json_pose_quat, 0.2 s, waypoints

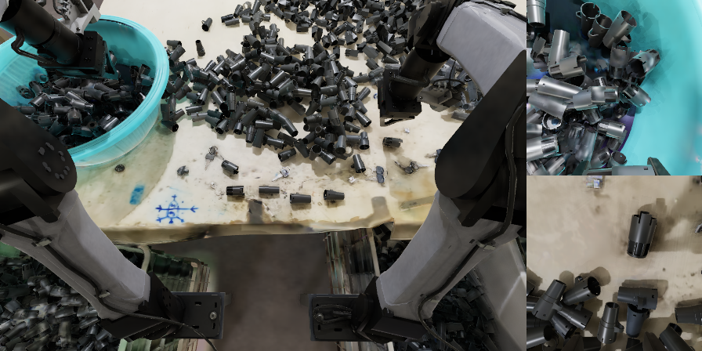R 425 -275 100, 12 -6 -99, -99 7 -12, 44. L 451 344 194, 36 -2 -93, -4 -100 1, 39. Camera 52 2 563, 42 1 -91, 1 -100 -1
{"right": {"position": [0.425, -0.275, 0.100], "rotation": [0.024, -0.680, 0.730, -0.061], "gripper": 0.044}, "left": {"position": [0.451, 0.344, 0.194], "rotation": [0.007, 0.983, -0.018, 0.181], "gripper": 0.039}}

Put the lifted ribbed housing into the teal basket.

{"right": {"position": [0.408, -0.300, 0.083], "rotation": [-0.046, -0.639, 0.767, -0.038]}, "left": {"position": [0.443, 0.374, 0.172], "rotation": [-0.033, 0.992, 0.030, 0.114], "gripper": 0.000}}
